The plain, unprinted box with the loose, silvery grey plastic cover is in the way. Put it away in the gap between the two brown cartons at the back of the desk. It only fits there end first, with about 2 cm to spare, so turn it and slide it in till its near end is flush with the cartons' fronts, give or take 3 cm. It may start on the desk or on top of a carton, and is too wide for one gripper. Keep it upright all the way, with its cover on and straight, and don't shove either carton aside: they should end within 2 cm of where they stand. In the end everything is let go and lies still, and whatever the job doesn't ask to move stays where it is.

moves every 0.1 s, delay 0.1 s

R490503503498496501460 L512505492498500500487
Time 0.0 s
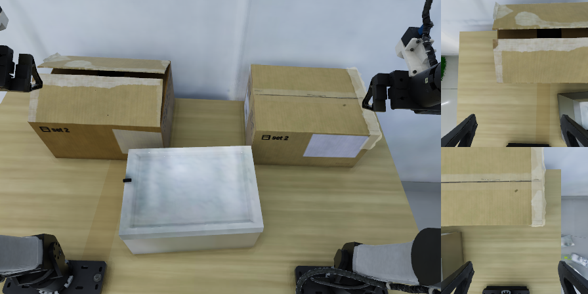C556 R588604344500589545600500499093 L410601347498587549600502499093

R481507506496493503460 L524510484495499499487
R479507507495492503460 L526511481495499499493
R474509507493491504460 L525510476495496499500
R470508506493490505460 L523511472494494499500
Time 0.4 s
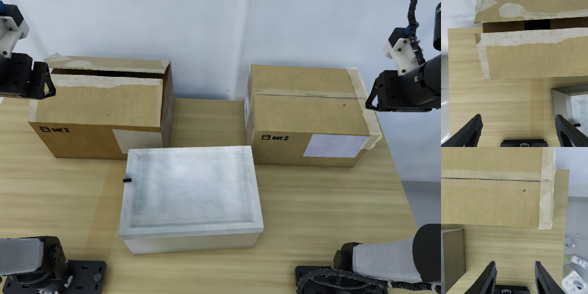C556 R584607346497591542600501506034 L418604345501589545600501495081

R468506505493490506476 L523513472494494500500
R464506505493489507494 L524514470494494499500
R460507505492489508500 L524515470494494499500
R463506504493490507500 L519513474495494499500
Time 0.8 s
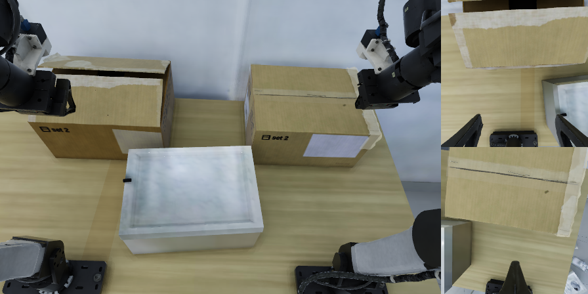C556 R575610349490593534598504517000 L429608337502591541600500495081

R462507504492490508500 L518512474495493499500
R460507505492489508500 L519513474495493499500
R463505505493490507500 L517512476496494499500
R460507505493489507500 L516512476496494499500
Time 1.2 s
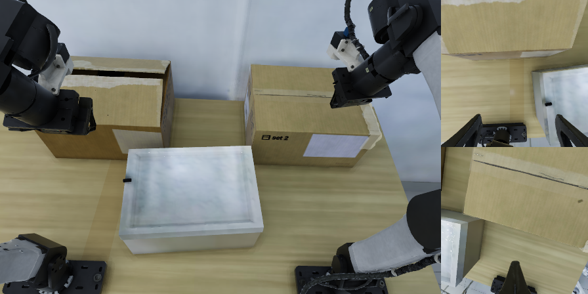C556 R563613351482595526595511529000 L439611330505593537600497494081

R458508504492489508500 L516512476496493499500
R461507503493489507500 L514512478496494500500
R459509503492489507500 L515513477496494500500
R458510503492488507500 L515513477496493501500
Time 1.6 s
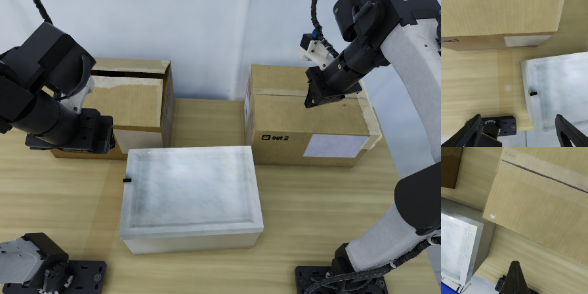C556 R552617354475595517591517539000 L447615323507594533600495494081

R460508502493489507500 L513512479497494501500
R459510502493488507500 L513512478497493501500
R458510502493487506500 L513513478497492502500
R459508503494487506500 L513513480497493502500
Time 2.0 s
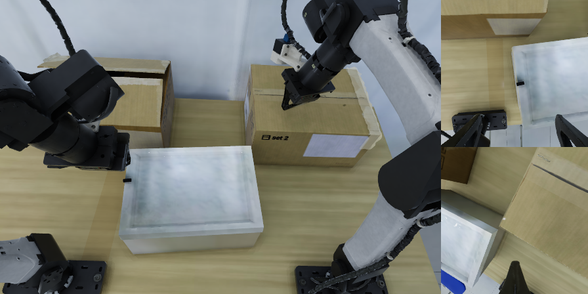C556 R540622356470595508585523547000 L455618316509595530600493494081

R458511502494487506500 L514514478497493503500
R458513501493487506500 L515515478497492504500
R461511501494488506500 L514513479498493504500
R460513502494488506500 L515514477498493504500
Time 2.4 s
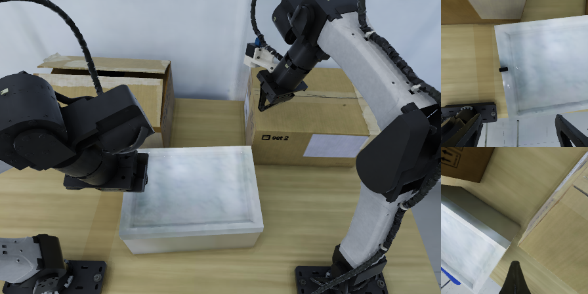C556 R528626358466594499578528556000 L464622308508596526600493494081

R460516501493489506500 L515514475499492505500
R463515501494490506500 L515513477500493505500
R463518500493489507500 L516514477501492505500
R464519500493489507500 L517513477503491504500
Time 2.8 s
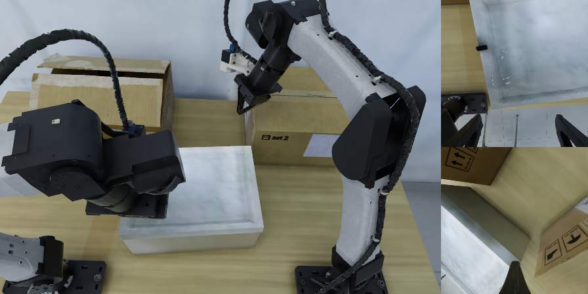C556 R517632360464593491571534562000 L472626299505597523600496496081

R464519500493489508500 L518513476504491504500
R465522497492489508500 L521514476506492504500
R467524494491489509500 L523515479508491503500
R468524493490488509500 L524515481509492502500
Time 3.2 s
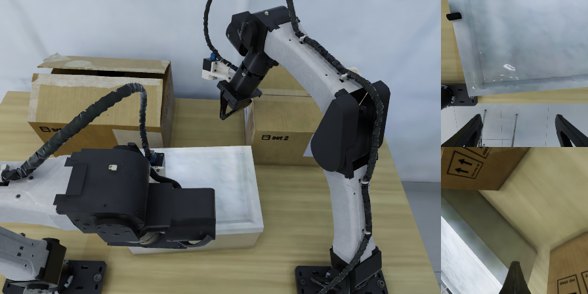C556 R508640362461590483564540566000 L480632290500597525600501499081

R471524490490488510500 L525519485511492501500
R473524487490488510500 L525522490512493500500
R477521484489489509500 L524522493513494500500
R481515486491491508500 L517514498511495499500
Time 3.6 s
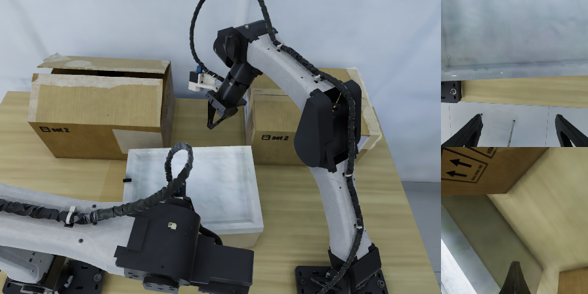C556 R501649361458586472554549568000 L489641283496595532600504503081

R484513487492492508500 L514512502511496499500
R486509486492493507500 L512509504510497498500
R487507486492493507500 L511511505510498500500
R488509487492494506500 L509511505509499501500
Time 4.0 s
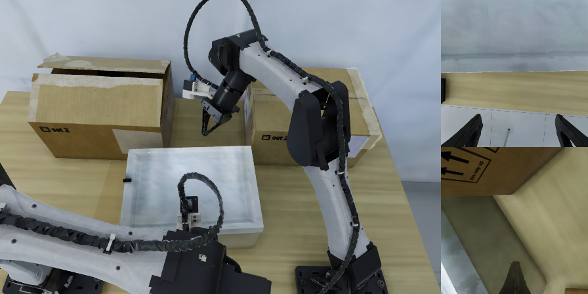C556 R498654359455583466548554569000 L494646281496592538600502506081

R489508486492495505500 L506509504509499501500
R491505487493496505500 L504506505508499501500
R491503487493496504500 L502505505508499501500
R491505487493496504500 L501505506507500502500
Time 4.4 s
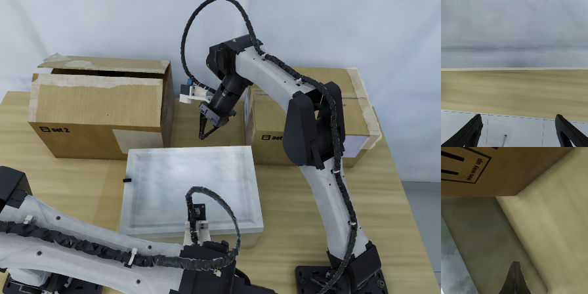C556 R496656359454580462544557569000 L497650281497591542600501506081

R492507487492496503500 L501505505507500503500
R492506487493496503500 L500506505507500503500
R493502488493497503500 L499504505507500503500
R494500488494497503500 L498500505506500503500
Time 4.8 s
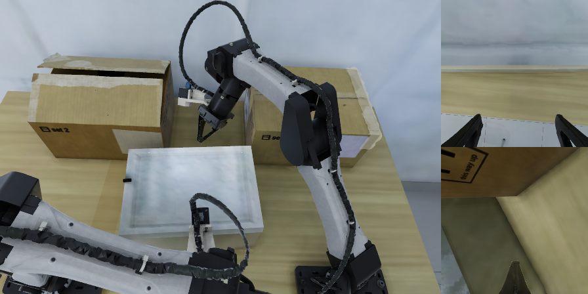C556 R495659358454579460541559569000 L499652281497589545600500507081

R494498489494498503500 L496498506505500503500
R495499489494498502500 L495498506505500503500
R495499489494498502500 L495498506504500503500
R495499489494498502500 L495498506504500503500
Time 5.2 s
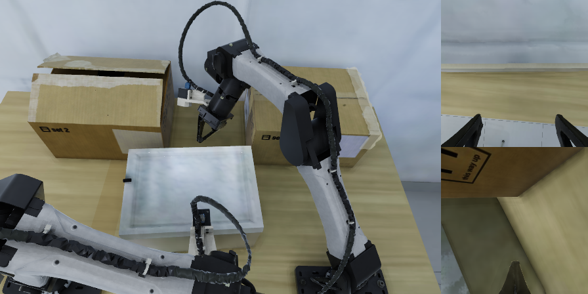C556 R495659358454579459540560569000 L499653281497589546600500507081

R496499490495499501500 L495498505504500503500
R498499493496499501500 L495499504503500503500
R499499496 L496499503502500503500
L497498501
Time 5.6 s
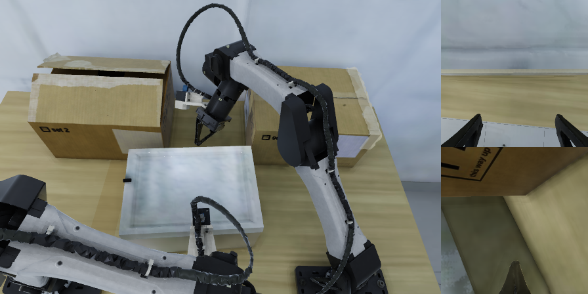C556 R493658355453576455538563567000 L499652282495587548600501507081

hold
hold
hold
hold
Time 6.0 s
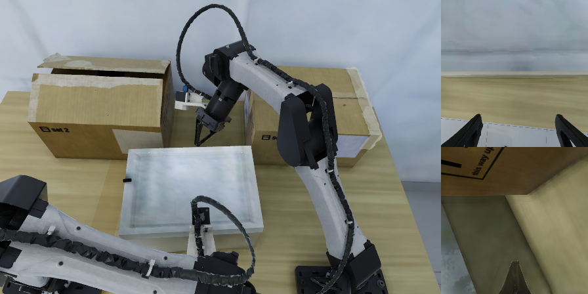C556 R493658355453575454538564567000 L498652282494587549600503507081

hold
R501500495 L501507508
R501500490501501500500 L501514516498500499500
R502500480 L501517525
R499490476504501501500 L502516532500501499500
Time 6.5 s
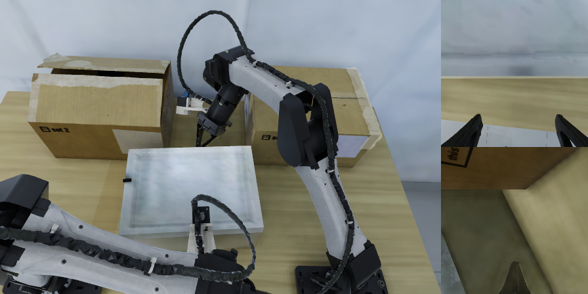C556 R495662352455575451540566564000 L497654284493587549600504507081

R496480476504500502500 L504505529502502497500
R494477478503500502500 L505498526504502496500
R497480475496501500500 L502491525508502497500
R501483466489501497500 L499486528512502498500
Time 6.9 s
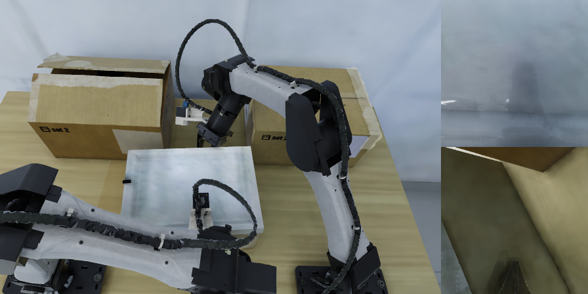C556 R495661344456575451539565565000 L497658292491586549600506507081

R504483462487503496500 L495485525513506496500
R506483458487505495500 L492484522515512495500
R509483455488508495500 L488483517516518494500
R511483455489510496500 L488483516517521492500
